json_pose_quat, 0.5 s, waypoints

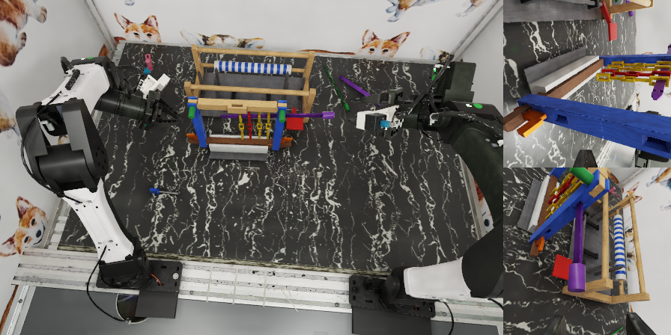R 376 -172 229, 35 81 -47, 71 10 70, 42. L 374 250 141, 8 -87 -49, -11 -50 86, 0. Camera -33 35 801, 40 3 -92, 8 -100 1
{"right": {"position": [0.376, -0.172, 0.229], "rotation": [0.067, -0.435, -0.737, -0.512], "gripper": 0.042}, "left": {"position": [0.374, 0.250, 0.141], "rotation": [0.501, 0.863, -0.027, 0.059], "gripper": 0.000}}

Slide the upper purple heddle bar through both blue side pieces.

{"right": {"position": [0.375, -0.172, 0.207], "rotation": [0.093, -0.401, -0.732, -0.542], "gripper": 0.043}, "left": {"position": [0.372, 0.249, 0.142], "rotation": [0.508, 0.859, -0.021, 0.051]}}
